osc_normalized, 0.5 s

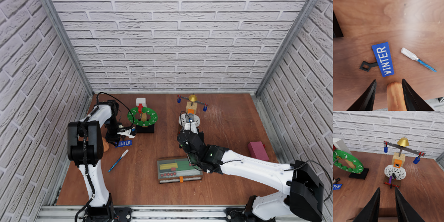R 317 -40 230, 91 9 -40, 13 -99 6, 30. L 356 322 50, -12 0 -99, -99 1 12, 52. Camera -108 50 896, 62 0 -79, 0 -100 0

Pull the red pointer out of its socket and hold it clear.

[0.068, 0.372, 0.004, 0.007, -0.105, -0.030, 0.35, 0.000, 0.007, -0.004, -0.004, 0.000, 0.000, -0.11]
